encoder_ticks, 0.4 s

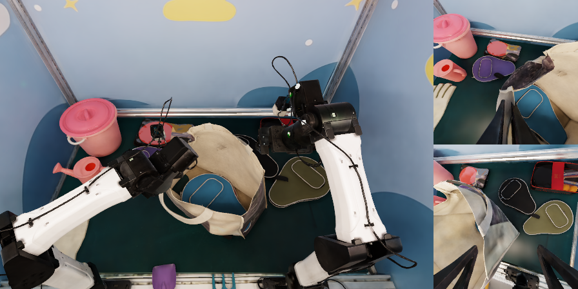R joints 9 89 116 -89 -10 5, 309 -226 348, 43 24 -87, 15 -97 -19, 97. L joints -53 89 91 -63 -42 -51, 303 91 288, 75 11 -65, 15 -99 1, 12. Camera -120 -51 879, 63 -2 -77, -2 -100 1
2149,3057,3369,1033,1934,2109,97,1449,3058,3089,1326,1575,1469,12

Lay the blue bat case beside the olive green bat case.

2324,2979,3317,1078,2003,2101,97,1456,3063,3085,1353,1617,1455,8
